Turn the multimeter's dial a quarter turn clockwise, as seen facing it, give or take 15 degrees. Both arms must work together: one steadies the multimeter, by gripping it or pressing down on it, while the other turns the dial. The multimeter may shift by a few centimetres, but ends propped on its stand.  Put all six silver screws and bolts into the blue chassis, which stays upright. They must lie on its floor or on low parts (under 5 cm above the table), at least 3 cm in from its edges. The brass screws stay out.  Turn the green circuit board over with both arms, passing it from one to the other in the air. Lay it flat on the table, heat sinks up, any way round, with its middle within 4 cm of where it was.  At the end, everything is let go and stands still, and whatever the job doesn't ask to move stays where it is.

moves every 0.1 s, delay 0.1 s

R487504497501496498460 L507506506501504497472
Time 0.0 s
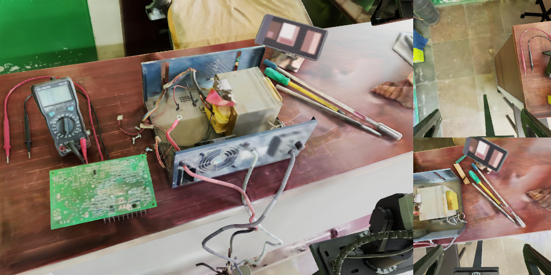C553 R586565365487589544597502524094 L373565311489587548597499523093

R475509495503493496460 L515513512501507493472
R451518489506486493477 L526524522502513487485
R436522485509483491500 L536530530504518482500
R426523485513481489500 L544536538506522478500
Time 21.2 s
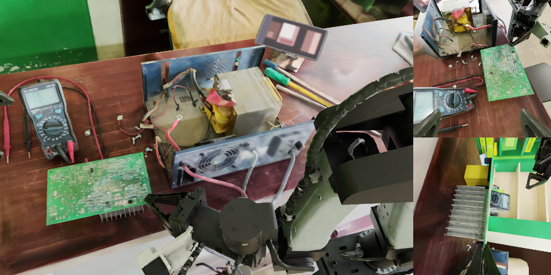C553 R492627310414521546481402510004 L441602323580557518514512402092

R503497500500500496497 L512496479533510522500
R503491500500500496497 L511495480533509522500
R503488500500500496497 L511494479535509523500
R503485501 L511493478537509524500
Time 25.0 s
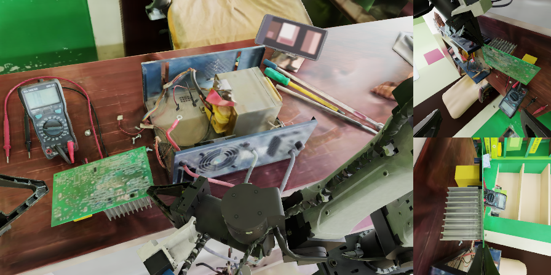C553 R493620311415527546475404511002 L462589289555555564438577486092

R496479491471510517498
R494475489462513524498
R492470488454517529498
R492467488450520533498
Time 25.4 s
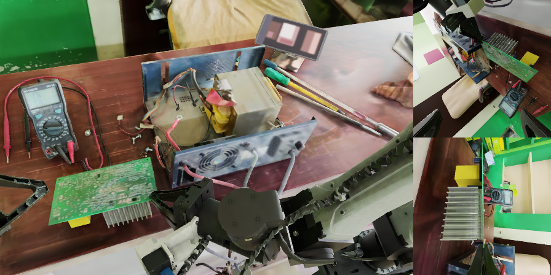C553 R494619308417533546482408535002 L462589289555555563438577486092

R492466489447522535498
R493467489445523535498
R494469490444524535498
R494470490444524535498
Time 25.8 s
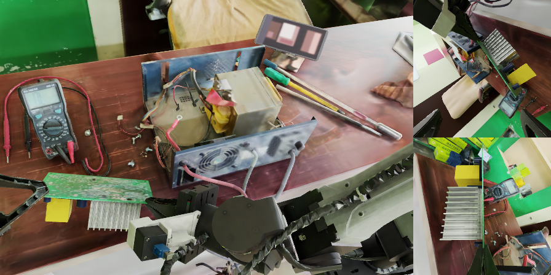C553 R493615303418535546512433573003 L462590289554555563438577486092

R494469490444524535498
R494469489444524535498
R494468489445524534498
R494467489445524534498
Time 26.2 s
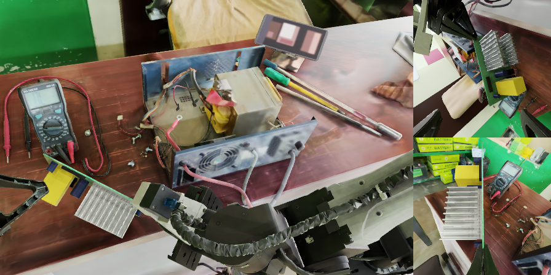C553 R493611299419539544540481590003 L462590289554555563438577486092

R494468491451522532498
R494470493456521529498
R494473495466517524498
R494473497474514520498
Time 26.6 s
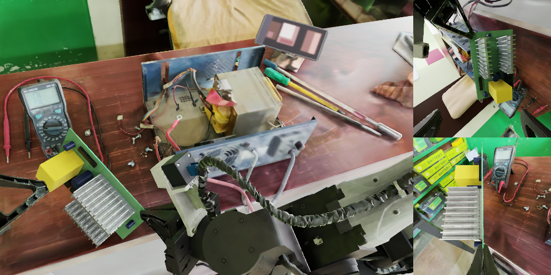C553 R493608296419542542556529578003 L462589289554555563438577486092

R495474499483510517498
R495473500489507514498
R494473500494505512498
R494474500496504511498
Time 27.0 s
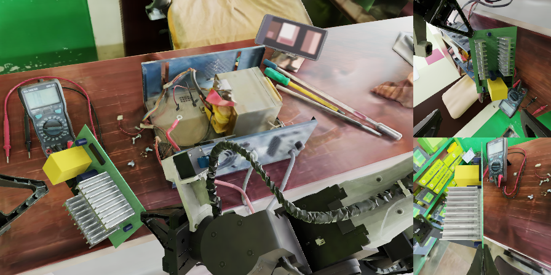C553 R493608296420543542559545567003 L462589289554555563438577486092

R493475500497504510498
R493475500498504510498
R494476501499503509498
R495481502499503507498
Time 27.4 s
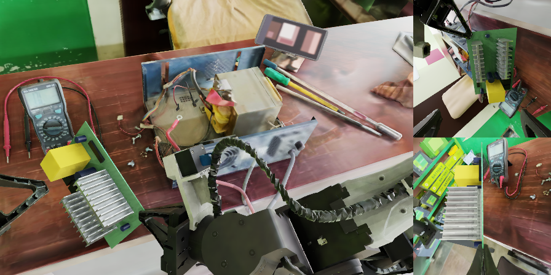C553 R492606295419541542558548565003 L462589289554555563438577486092

R497488502500502505498
R498495502
hold
hold
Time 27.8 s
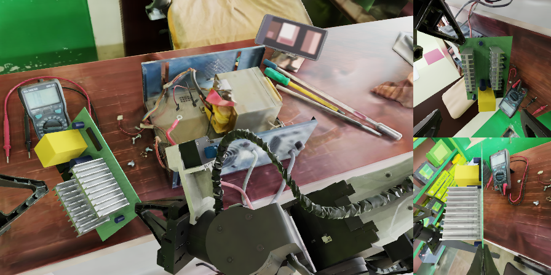C553 R491601296418536544557552564003 L462589289554555563438577486092

R500503499
R500503500
R500504500
R501504500
R501504500
R501504500
R501504500
R501504500
R500503500 L505507508499500499500
R501504500 L510514516
R500503499 L516520521499501497500
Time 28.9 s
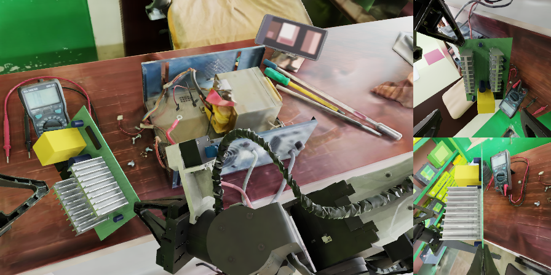C553 R491601296418536544557552564003 L462589289555555563438578486092

R501503499 L519526524499501496500
R500503499 L519523518499503496500
R501503500 L517515515500503495500
R501503500 L516507512501503495500
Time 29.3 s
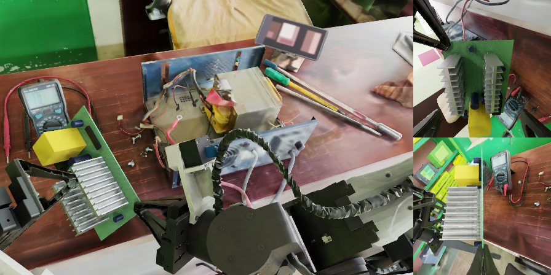C553 R491601296417536544557552564003 L467598296554557562438576484092

R501503500 L513508511501502496500
R500503499 L511511510
R500502499 L509512510
L507512509
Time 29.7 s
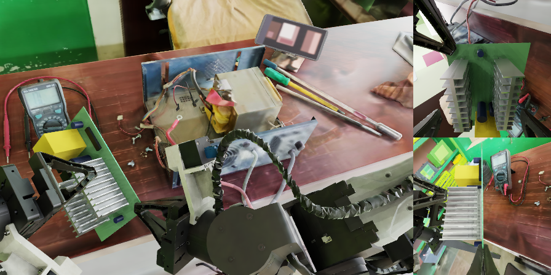C553 R491601296417536543556552564003 L471599300556555562440578485092

L506511508
L503509505
L500507503
L499506501500500499492
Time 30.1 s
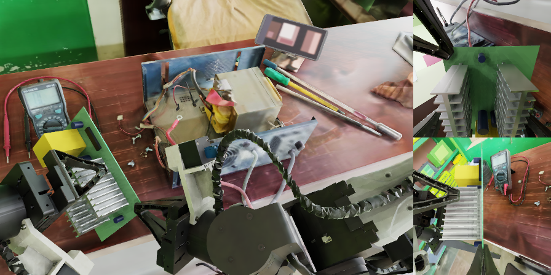C553 R491601296417536543556552564003 L473601302557554562440579486092

L498507501499500500492
L497508500499500500484
L497508500499500500484
L498506500499500500484
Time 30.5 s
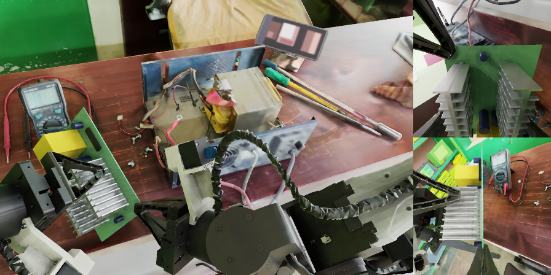C553 R491601296418536544557552564003 L473601302557554562440579486076

L500502500500500499484
L500501501500500499484
L500500500500500499492
L500500500500500499492
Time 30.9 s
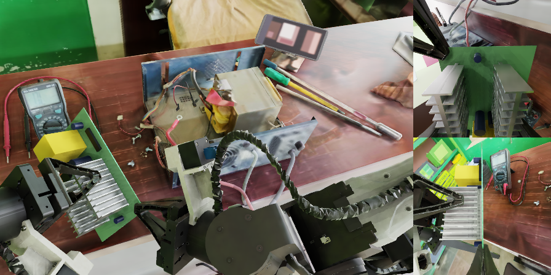C553 R491602296418536544557552564003 L473602302557554562440579486068

L500499500500500500492
hold
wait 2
R506497497500500500533
R513494494500500500533
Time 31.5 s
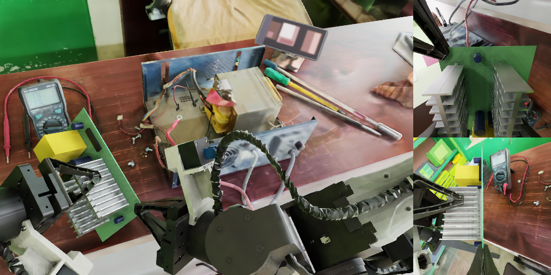C553 R491601296418536544557552564008 L473603302557554562440579486068

R523492489500500499522 L501498501
R533497487500500495500 L503490504503499497490
R544503485502501491500 L505485505504499495490
R551509485504501487500 L505485505504499495490
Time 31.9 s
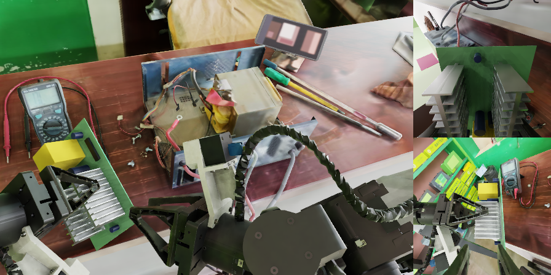C553 R495590290413527541549561563034 L472606301555559559437576483068

R558509485505502485500 L506488506499494496490
R562507487506503484500 L507492506493490497490
R557505491507504484500 L507498509485481500490
R550502496508505486500 L504504511478475502490
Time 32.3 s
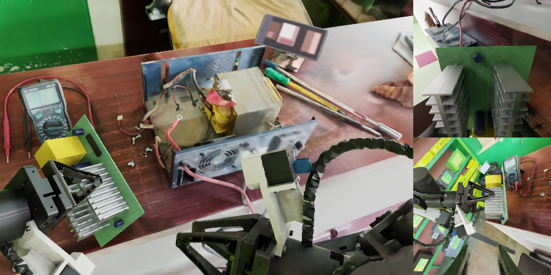C553 R509583280412529537547563562034 L473605302554560560440577478068

R540508504510506486500 L500511511474471504490
R533514509511506487500 L493516509472469506490
R524517514511505488500 L488520506472469507490
R517517515511504489500 L486521503472469508490
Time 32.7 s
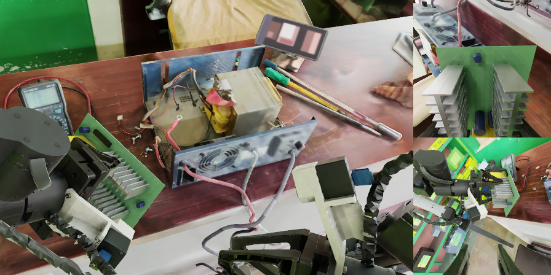C553 R518579276413532538549563560034 L478605307540573556449568447068

R513516514511503490500 L484521503472470509490
R511514511510502490500 L484520502472470509490
R510513510509501491500 L484520499471472509490
R509512509509501491500 L484520494471473509490
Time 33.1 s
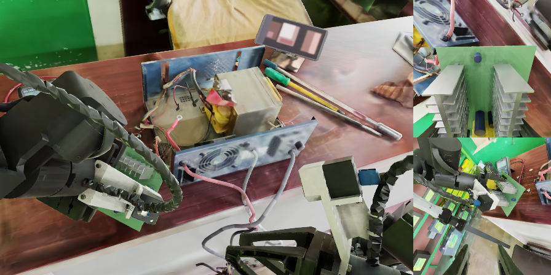C553 R520580277415532541552561560034 L479609312523586545466551421068

R508512508509500491500 L483521491470474510490
R507510507508500492500 L483522489469475510490
R506509505507500494500 L482523488470476511490
R504507504505500495500 L481524485470477511490
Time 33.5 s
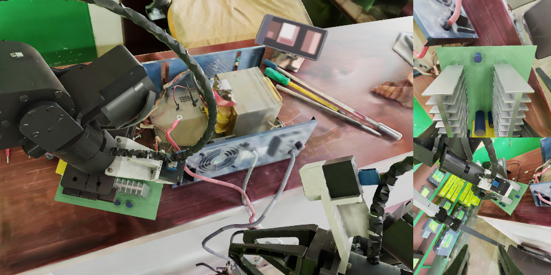C553 R521582278416534543555556562034 L481613316513595529487531406068

R503504502503500497500 L480527483471478511490
R501502502 L481530480471480511490
L480536478476486510490
L480541476481491509490
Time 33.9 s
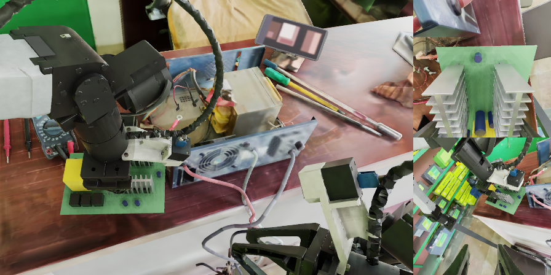C553 R522583279417536544556552564034 L481621319507599513506512401068

L481536475486495509490
L482532476488497508490
L483527478489498509490
L479529476489499511490
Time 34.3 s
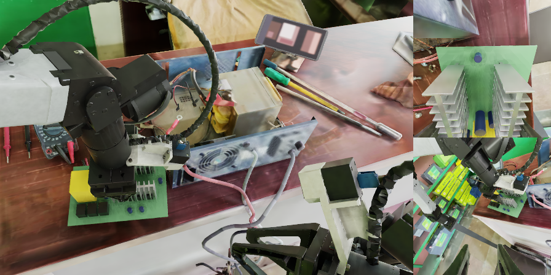C553 R522583279417536544556552564034 L482627319510599509512508401068

L475527474488499513490
L473526473487500514490
L471526472487500515490
L471526472487500515490
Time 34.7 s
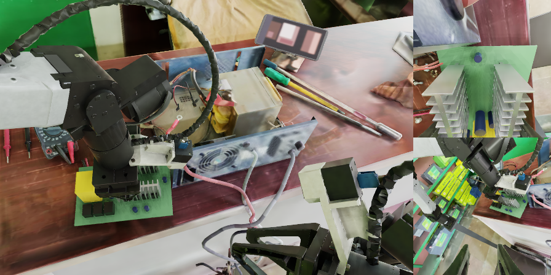C553 R522583279417536544556552564034 L483627319512599510512508401068

L471526472487500515490
L471526472487500515490
L472525473487500514490
L472525473487500515490
L472525473487500515490
L472525473487500515490
L472525474487500515490
L472524474487500514490
L472524474487500514490
L472524474487500514490
L473524473487500515490
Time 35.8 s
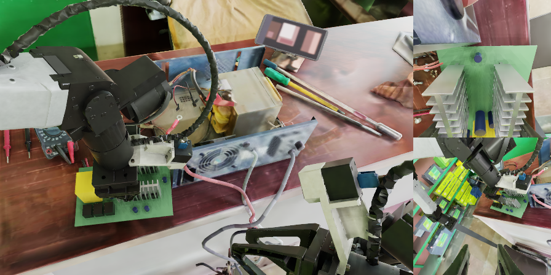C553 R522583279417535544556553564034 L483628319513599510512509401068

L473524473487500515490
L500500500500500500490
L500500500
L499501498
L499502497
L495497495
L491491493
L486489489498503503490
L480486484496506506490
L474489479493513510490
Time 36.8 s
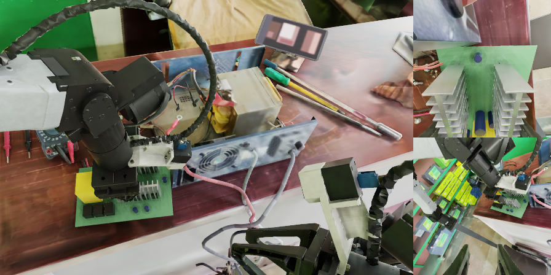C553 R522583279417535544556553564034 L483628319513598511512509401068

L469493474490519514490
L466501472489520516490
L468507474489519516490
L475511481492513512490
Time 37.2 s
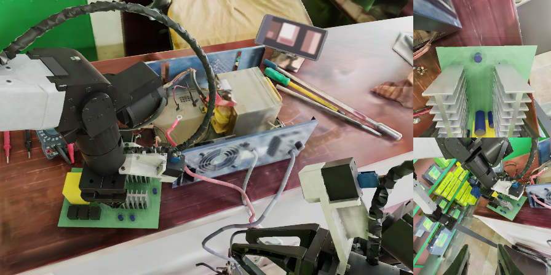C553 R522583279417535544556553564034 L479629316506600505498505400068

L480513485493509509490
L484510487495505506490
L489506491496503504490
L491500493497502503490
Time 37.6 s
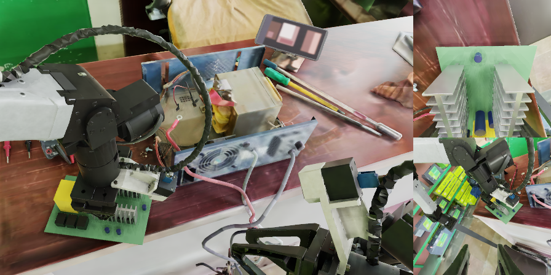C553 R522583279417535544556553564034 L475635313501600501490501401068

L492497494497502503490
L491497493497502504490
L491498493497502504490
L491497493497502504490
L491497493497502504490
L492497494497502503490
L492498494497502503490
